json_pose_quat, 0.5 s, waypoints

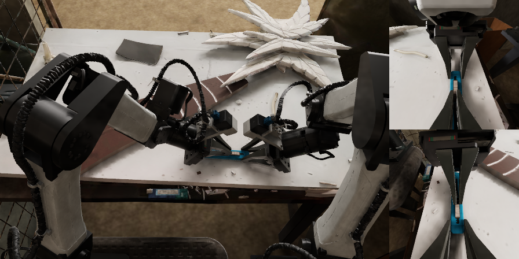R 260 -120 13, 4 83 -56, 100 -5 0, 23. L 264 -71 22, -3 -87 -48, -100 4 0, 6. Camera -117 4 692, 54 0 -84, 2 -100 2
{"right": {"position": [0.260, -0.120, 0.013], "rotation": [0.325, -0.640, -0.609, -0.338], "gripper": 0.023}, "left": {"position": [0.264, -0.071, 0.022], "rotation": [0.366, 0.598, -0.621, 0.353], "gripper": 0.006}}

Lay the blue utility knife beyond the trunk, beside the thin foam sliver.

{"right": {"position": [0.259, -0.120, 0.009], "rotation": [0.319, -0.643, -0.616, -0.324], "gripper": 0.000}, "left": {"position": [0.260, -0.086, 0.020], "rotation": [0.376, 0.592, -0.618, 0.356], "gripper": 0.000}}
